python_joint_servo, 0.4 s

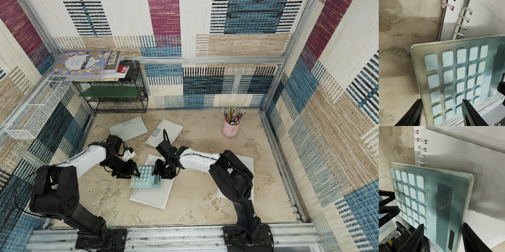R joints 48 114 78 -27 -22 56, 258 88 63, -2 56 -83, -5 -83 -56, 50. L joints -6 93 56 -54 25 -3, 257 206 65, -7 -43 -90, -2 -90 43, 51. Camera -116 -61 905, 63 -1 -78, -2 -100 0
right.servo_j([0.842, 1.993, 1.356, -0.463, -0.383, 0.985])
right.gripper.move(0.050)
left.servo_j([-0.096, 1.628, 0.984, -0.937, 0.444, -0.053])
left.gripper.move(0.051)

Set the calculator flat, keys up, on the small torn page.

right.servo_j([0.832, 1.944, 1.346, -0.410, -0.434, 0.974])
left.servo_j([-0.120, 1.625, 0.979, -0.870, 0.510, -0.082])
left.gripper.move(0.050)
